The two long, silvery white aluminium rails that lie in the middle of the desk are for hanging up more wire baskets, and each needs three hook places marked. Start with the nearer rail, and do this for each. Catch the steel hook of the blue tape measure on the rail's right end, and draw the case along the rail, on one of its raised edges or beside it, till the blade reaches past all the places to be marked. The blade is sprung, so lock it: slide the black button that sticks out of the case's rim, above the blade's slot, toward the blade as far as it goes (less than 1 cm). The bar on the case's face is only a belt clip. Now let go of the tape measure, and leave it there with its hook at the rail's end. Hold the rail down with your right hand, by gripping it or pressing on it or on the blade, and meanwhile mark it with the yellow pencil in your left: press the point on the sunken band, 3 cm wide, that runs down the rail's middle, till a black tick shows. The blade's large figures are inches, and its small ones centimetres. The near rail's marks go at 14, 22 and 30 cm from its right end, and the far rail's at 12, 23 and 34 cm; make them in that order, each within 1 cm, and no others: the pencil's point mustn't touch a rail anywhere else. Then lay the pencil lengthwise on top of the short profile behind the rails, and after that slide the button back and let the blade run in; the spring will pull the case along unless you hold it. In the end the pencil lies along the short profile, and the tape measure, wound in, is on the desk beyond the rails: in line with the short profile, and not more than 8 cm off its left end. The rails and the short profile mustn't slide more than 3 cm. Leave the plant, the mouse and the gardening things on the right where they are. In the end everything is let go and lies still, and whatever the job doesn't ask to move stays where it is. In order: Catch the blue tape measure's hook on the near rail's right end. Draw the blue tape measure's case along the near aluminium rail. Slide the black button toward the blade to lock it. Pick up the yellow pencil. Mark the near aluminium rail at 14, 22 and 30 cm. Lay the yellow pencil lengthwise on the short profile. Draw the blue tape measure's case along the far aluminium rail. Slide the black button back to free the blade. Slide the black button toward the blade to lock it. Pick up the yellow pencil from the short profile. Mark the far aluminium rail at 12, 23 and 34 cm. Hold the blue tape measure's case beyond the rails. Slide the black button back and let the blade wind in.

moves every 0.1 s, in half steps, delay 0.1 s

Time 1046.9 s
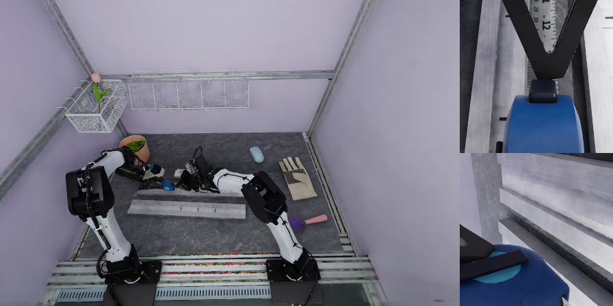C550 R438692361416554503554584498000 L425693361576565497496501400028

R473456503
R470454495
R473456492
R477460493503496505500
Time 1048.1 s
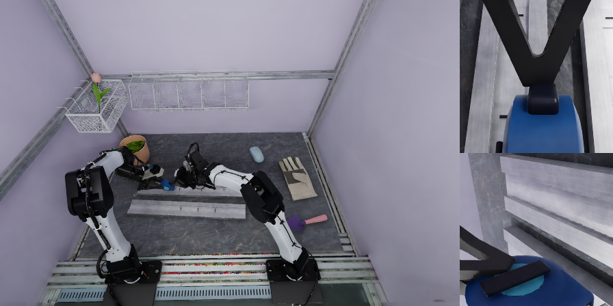C550 R435690362418558503557582494000 L424693361576565498497500400028

R501464493506496511500
R512464492506496511500
R519462490506496511500
R526462488506496511500
R526462491505496510500
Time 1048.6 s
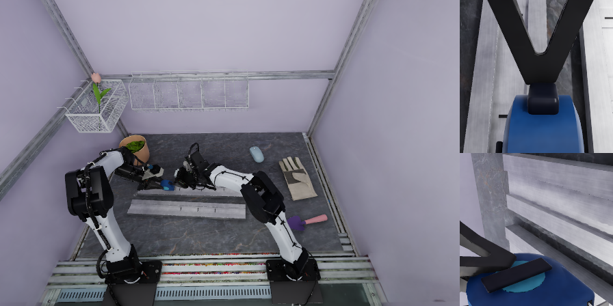C550 R435689362417556503556583495000 L424693361576565498497500400028

R529466494505498507500
R537484498
R549516495497502492500 L496498505
R555536498493504486500 L497498503
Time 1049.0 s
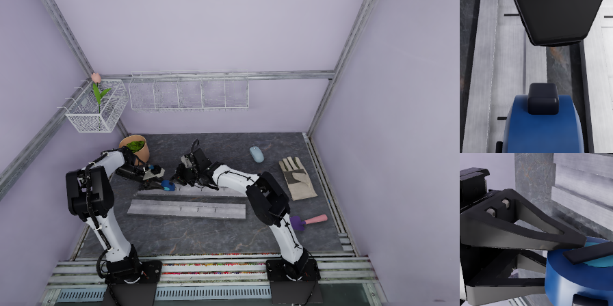C550 R435679360412547503548588502000 L425694361576565497496500400028

R552542501492504485500 L497498503
R546538503492506485500 L497498503
R544534504493506486500 L497498503
R544534504493506486500 L497498503
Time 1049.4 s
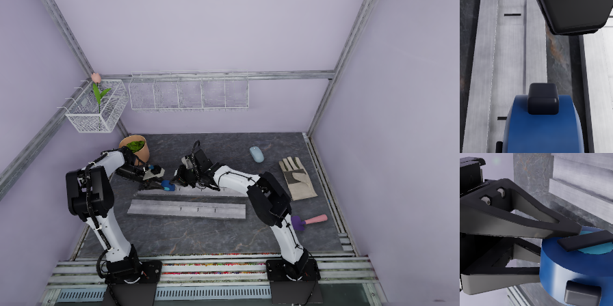C550 R436680359412548502548588502000 L425694361576565497496500400028

R543534506493506486500
R543532506493506486500
R536528505493506486500 L500496503
R526524501495504488500 L500496503
R513518498497502492500 L500496503
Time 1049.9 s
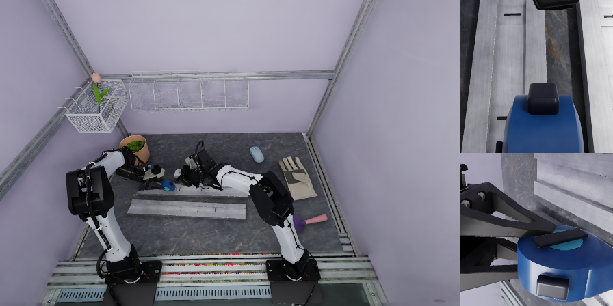C550 R440682360414551503551586499000 L425694361576565497496500400028

R507512498 L499496502
R501508498
hold
hold
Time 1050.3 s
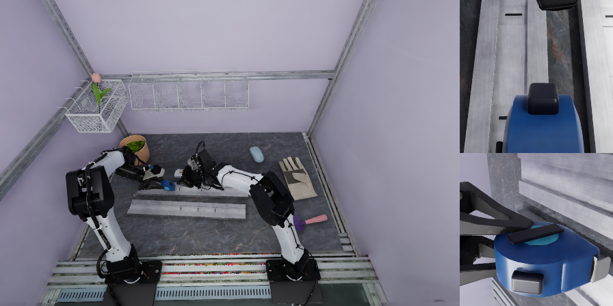C550 R441684360416554503553584497000 L425694362576565497496501400028

hold
R517496499 L499498502501498498490
R535494499 L499496504501496498490
R561490495 L493492517500488497490
